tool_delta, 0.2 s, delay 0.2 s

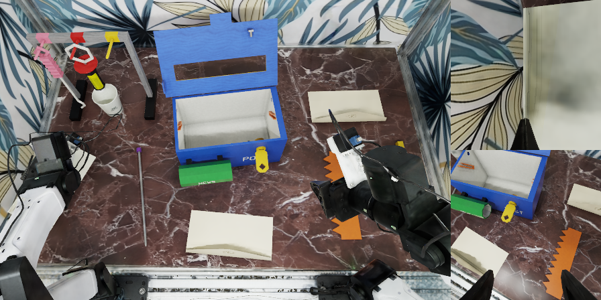R 193 598 195, -31 77 56, 91 6 42, 74. L -473 754 263, -70 65 29, 60 76 -26, 1. Camera 867, -2 92 40, 100 2 0

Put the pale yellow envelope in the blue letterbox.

R499500500500500500501 L500497499501500500499
